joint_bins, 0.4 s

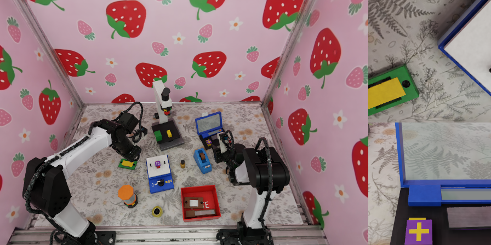R joints 3 106 25 60 -19 -6, 404 -235 50, 87 36 -35, 38 -93 -1, 41. L joints -25 97 79 -63 2 10, 307 155 123, 14 -10 -98, -58 -81 0, 42. Camera -141 -67 884, 64 -1 -77, -2 -100 -1

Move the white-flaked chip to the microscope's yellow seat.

128 128 128 128 128 128 113 128 128 128 128 128 128 112
